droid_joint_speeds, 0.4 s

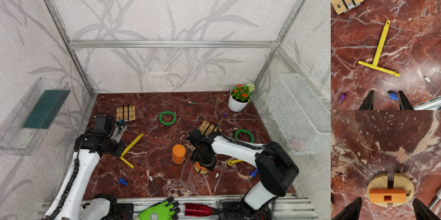R joints 40 95 57 -53 0 72, 202 -130 32, -1 -1 -100, -51 -86 2, 72. L joints -5 60 59 -64 6 14, 234 263 181, 40 -15 -90, -35 -94 0, 33. Camera -124 66 885, 63 -1 -78, -1 -100 1

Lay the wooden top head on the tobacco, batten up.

[0.00, 0.01, 0.00, 0.00, 0.00, 0.01, 0.00, 0.00, 0.00, 0.00, 0.00, 0.00, 0.00, 0.64]
